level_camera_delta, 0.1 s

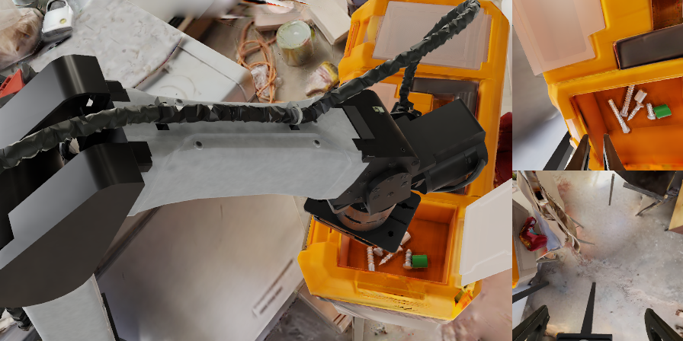R 446 399 100, 20 88 43, 91 0 -41, 93. L 5 680 278, -6 97 22, 87 17 -47, 15. Camera 713, -14 88 45, 99 16 0

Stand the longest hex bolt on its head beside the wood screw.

R500500500500500500501 L518507505504470486499
